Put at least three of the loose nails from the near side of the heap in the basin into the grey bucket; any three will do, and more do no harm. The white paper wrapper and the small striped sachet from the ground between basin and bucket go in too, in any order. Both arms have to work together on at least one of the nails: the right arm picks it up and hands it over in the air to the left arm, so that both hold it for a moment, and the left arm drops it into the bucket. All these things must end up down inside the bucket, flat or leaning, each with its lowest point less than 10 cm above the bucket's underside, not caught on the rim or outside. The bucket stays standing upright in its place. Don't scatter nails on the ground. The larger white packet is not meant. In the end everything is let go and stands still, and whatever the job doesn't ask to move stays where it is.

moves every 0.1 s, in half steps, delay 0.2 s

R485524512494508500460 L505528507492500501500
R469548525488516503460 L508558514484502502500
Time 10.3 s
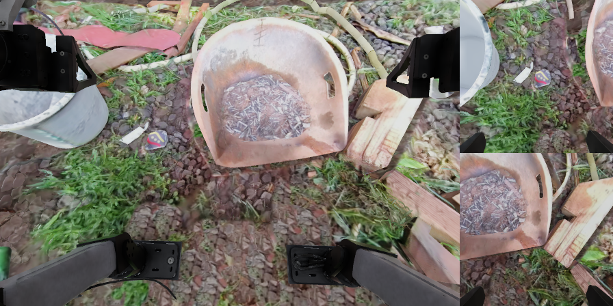C569 R570569303502588547600499498092 L434571308504590543600498497092

R444590548476530505460 L513606527471502503500
R432616568471542507468 L514638540463500504500
R426632579469554508479 L513658549459500505500
R427634581469562508495 L512662551460498507500
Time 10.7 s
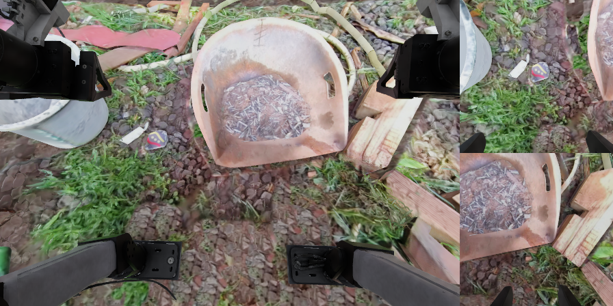C569 R562578307502592538600501494034 L436581309505594532600497494092

R427630581472564511500 L512658551461498511500
R424628580475566512500 L514658551461498511500
R428628574480560514500 L510658541468498511500
R428624569484554515500 L505660530473498508500
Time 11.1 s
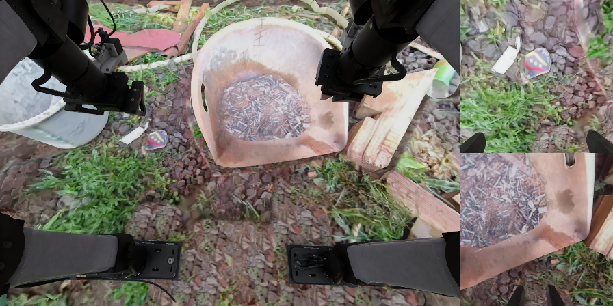C569 R549602319504599516595501470021 L440609315503600506600497491092

R445614550493540514500 L500638515483498507500
R456604537496528512500 L496620512494498507500
R471578520502518510500 L497586508
R479564506498510507500 L496562506
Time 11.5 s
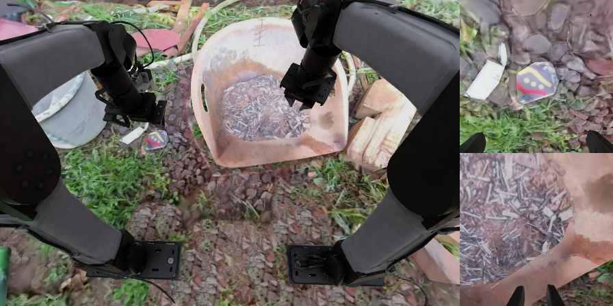C569 R541624328503600505585501448021 L442634319501600491600498491092

R483540500498504505500 L498534505
R484524498 L496520501
R486516493 L498514494494496502500
R489514487493500503500 L497512488493496503500
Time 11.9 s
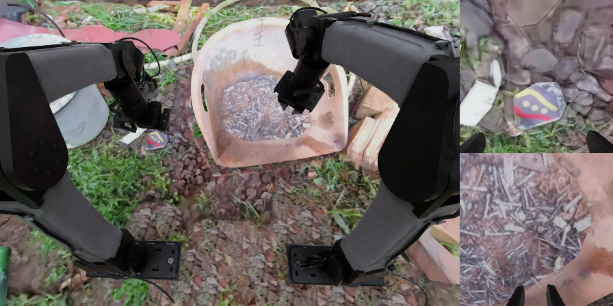C569 R539632331501600507582504443021 L441642321500600495600499491092

R489516483492500501500 L497512486491496504500
R490516480490500502500 L499512486493498503500
R490516480490498502500 L498512484493498503500
R490514480490498502500 L498512484491498504500
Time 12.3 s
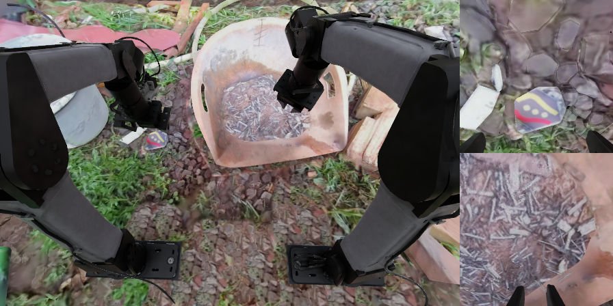C569 R539632332500600509582505443021 L441642322500600496600500491092

R490514480490498502500 L498510484490498502500
R490514480490498502500 L498510484490498502500
R490514480490498502500 L498510484490498502500
R490514480490498502500 L498510484490498502500
R490514480490498502500 L498510484490498502500
R492512484492498501500 L498510484490498502500
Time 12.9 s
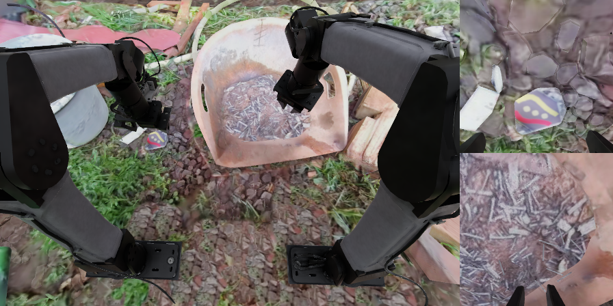C569 R539632332500600509582505443021 L441643322500600496600500491092

R493510488494498500500 L498508484491498504500
R498506490 L497502486493498503500
R499502492 L497498488
R499502492 L499498487
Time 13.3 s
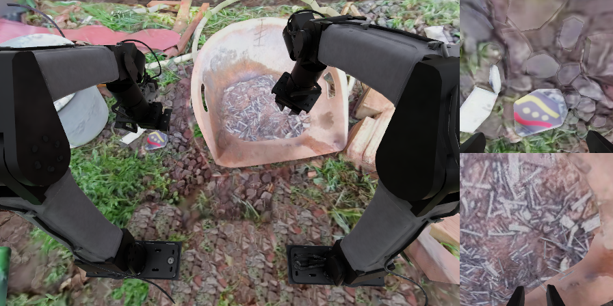C569 R538634331499600507582505443021 L441644322500600494600500492092

R499502492 L500498489
R499502492 L500498489
R502502493 L500498489
R500502494 L500498489
R500502494 L500498489
R500502494 L499498492
R500502494 L500498494
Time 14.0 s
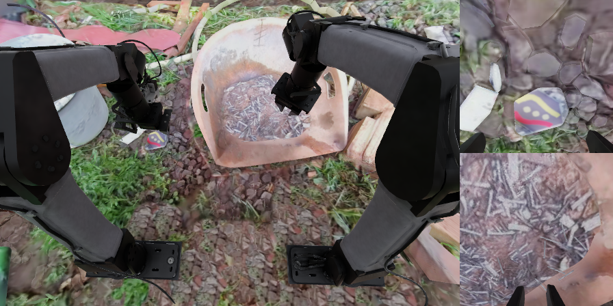C569 R538634331499600507582505443021 L441644321499600493600500492092

R500502494
R500502494
R500500494
R502500493
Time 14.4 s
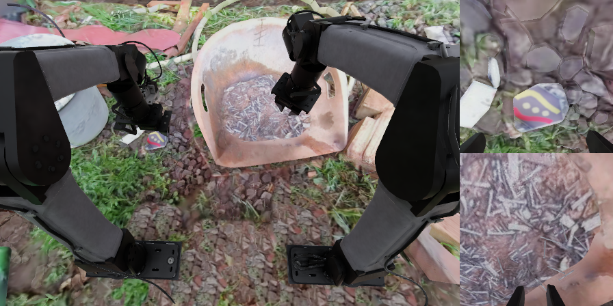C569 R538634331499600507582505443021 L441644320499600492600501492092

R502500495
R502500495
R502526493503502507500 L503524497502500499500
R500550494510502515500 L507548491504500500500
R499556498512502515500 L507556491
R499532524518500512500 L504552499
R499500546523500508500 L500538515511500500500
R504490543520502507500 L498530518511500500500
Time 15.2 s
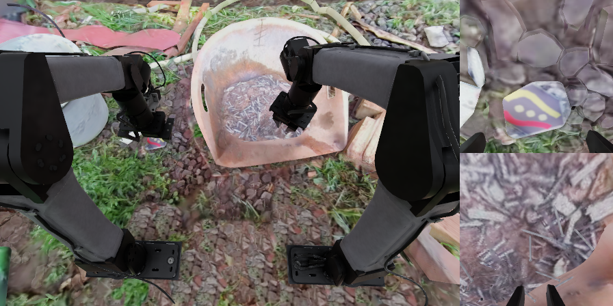C569 R537644324496600501582504443021 L442649316498599489600501492092

R507490529514502503500 L499528513508500499500
R510490520510500503500 L498528512506500500500
R511490517509500501500 L499524509506500500500
R510490515507500502500 L498522507506500500500
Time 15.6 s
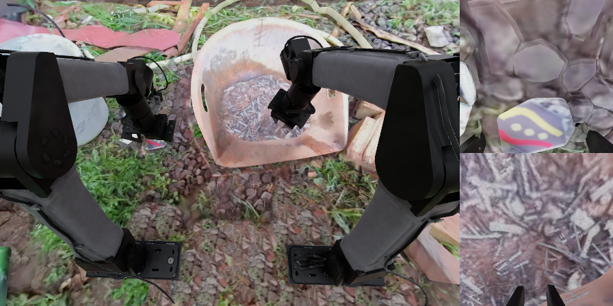C569 R536645327493599508582510444021 L442653317498600491600501492092

R510490515507500502500 L498522507506500498460
R510490515507500502500 L498522505504500499460
R511490517507500502500 L504520505505500496460
R510490515507500502500 L507520502502500495460
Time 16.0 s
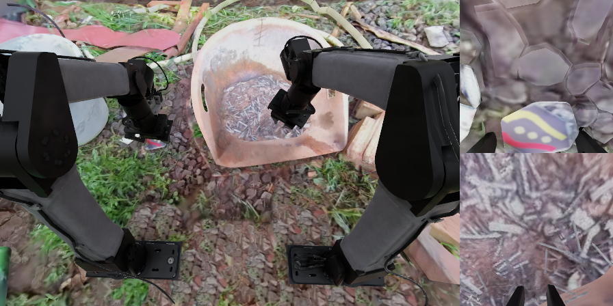C569 R536645327493599507582510444021 L441653318496600492600503492073

R511490517507500502500 L505520502502500495460
R511490517507500502500 L505520502502500495460
R511490517507500502500 L505490502502500495490
R511490517509500501500 L505462502504500494490
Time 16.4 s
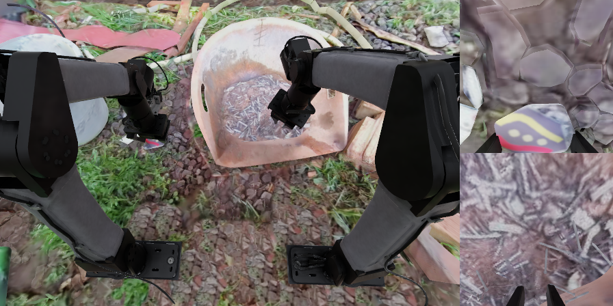C569 R536645327493599507582510444021 L441653318496600492600504491061

R511490517509500501500 L505408502507496495490
R508490516507500502500 L506356504513492495490
R507490512507500502500 L506310515526482494490
R506490510 L506292515533474496490
R506490510 L504298500533468496490
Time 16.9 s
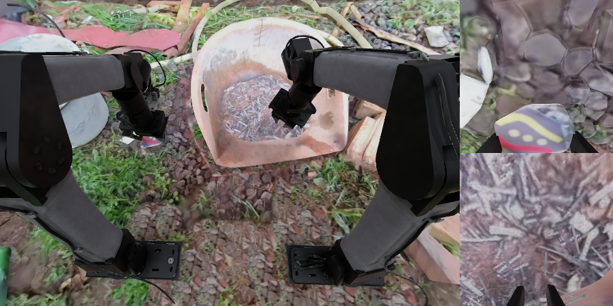C569 R536645328493599508582511443021 L441647317496599490600504492061

R506490510 L501310491529466497490
R506488510 L479320491528462500490
R506488510 L458324497530460501490
R506488510 L418346505532458505490
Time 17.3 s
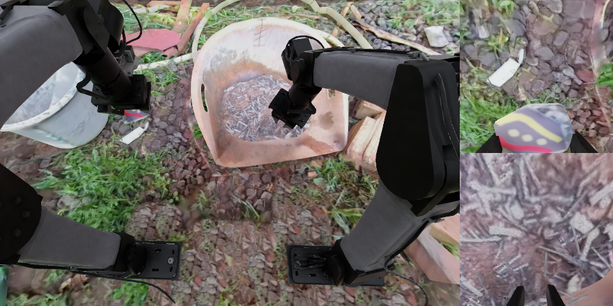C569 R536645328492599508582511443021 L442613321496599510600503508060

R506490509 L378366507533456506490
R504490509 L346406514529460508490
R503488507 L337432522527466509490
R503488507 L335462533524474507490
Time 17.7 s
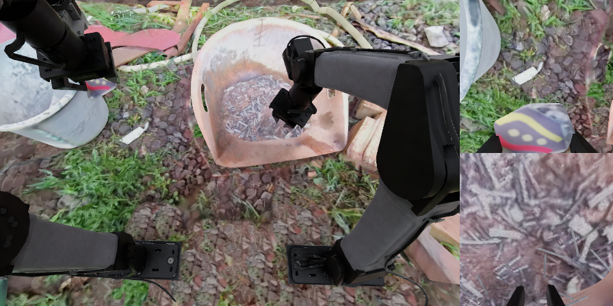C569 R536645328492599509582511443021 L429592324491597522595502530060

R503490507 L335484544521482509490
R503488507 L346518552520488507490
R503488507 L353534563522492506490
R503490507 L389570561519498503490
